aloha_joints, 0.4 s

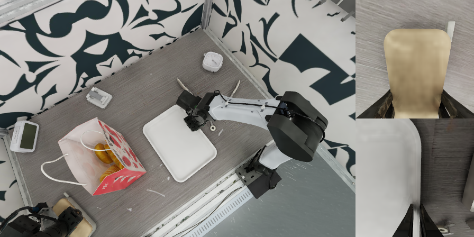R joints 22 101 57 -39 0 19, 297 -187 19, 11 3 -99, 4 -100 -3, 12. L joints 27 86 42 -35 2 9, 239 422 27, 18 6 -98, 30 -95 0, 62. Camera 149 -10 747, 27 -17 -95, -55 -83 -1
[0.478, 1.496, 0.737, -0.617, 0.037, 0.163, 0.68, 0.383, 1.766, 1.001, -0.677, 0.003, 0.340, 0.13]

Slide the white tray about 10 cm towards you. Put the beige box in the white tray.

[0.478, 1.496, 0.737, -0.617, 0.037, 0.163, 0.63, 0.382, 1.701, 0.934, -0.696, 0.036, 0.375, 0.07]
